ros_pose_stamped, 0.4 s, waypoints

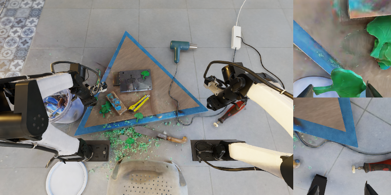R 220 -302 144, -1 0 -100, 44 -90 -1, 51. L 273 334 54, -4 0 -100, -84 -54 3, 60. Camera 53 28 755, 31 -1 -95, -1 -100 0
right_pose: {position: {x: 0.2197, y: -0.3018, z: 0.1438}, orientation: {x: -0.975, y: -0.223, z: 0.005, w: 0.002}}
right_gripper: {position: 0.0506}
left_pose: {position: {x: 0.2727, y: 0.3339, z: 0.0536}, orientation: {x: 0.879, y: -0.477, z: -0.018, w: 0.007}}
left_gripper: {position: 0.0603}

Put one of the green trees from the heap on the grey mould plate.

right_pose: {position: {x: 0.2199, y: -0.3019, z: 0.1438}, orientation: {x: -0.975, y: -0.223, z: 0.004, w: 0.002}}
right_gripper: {position: 0.0517}
left_pose: {position: {x: 0.3578, y: 0.2022, z: 0.0422}, orientation: {x: 0.872, y: -0.488, z: -0.026, w: 0.005}}
left_gripper: {position: 0.0186}
